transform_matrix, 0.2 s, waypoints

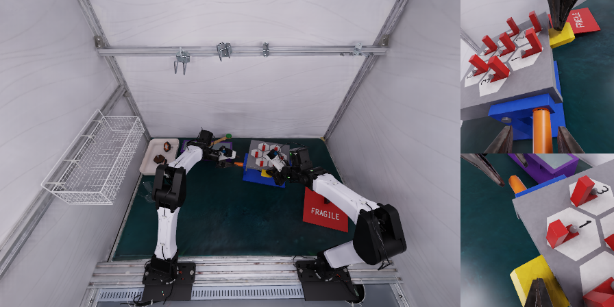R 368 -119 181, 50 59 -63, 74 -67 -3, 0. L 443 29 172, -3 -93 -36, -89 19 -41, 37. Camera -133 64 887, 66 -1 -75, -2 -100 0
right matrix: 0.439 0.745 0.502 0.368 0.457 -0.666 0.589 -0.119 0.773 -0.029 -0.633 0.181; gripper: 0.000
left matrix: -0.454 -0.890 -0.033 0.443 -0.310 0.192 -0.931 0.029 0.835 -0.413 -0.363 0.172; gripper: 0.037

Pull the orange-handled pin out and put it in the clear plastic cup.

right matrix: 0.456 0.744 0.488 0.364 0.460 -0.667 0.586 -0.120 0.762 -0.042 -0.646 0.171
left matrix: -0.432 -0.901 -0.042 0.447 -0.317 0.196 -0.928 0.030 0.844 -0.388 -0.370 0.153; gripper: 0.038
